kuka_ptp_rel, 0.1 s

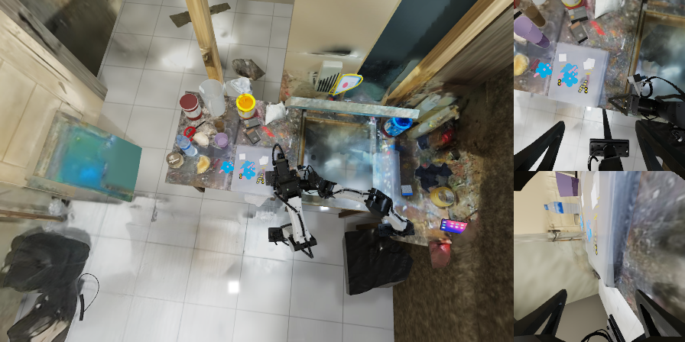R joints 61 143 102 18 -19 82, 274 303 69, 14 92 -36, -5 -36 -93, 94. L joints 14 78 98 -84 5 12, 273 362 296, 45 2 -90, 2 -100 -1, 94. Camera -12 481 1425, 26 -1 -96, -4 -100 0

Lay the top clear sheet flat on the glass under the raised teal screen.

R: PTP_REL {A1 0.03, A2 -0.02, A3 -0.08, A4 0.03, A5 0.01, A6 0.00}
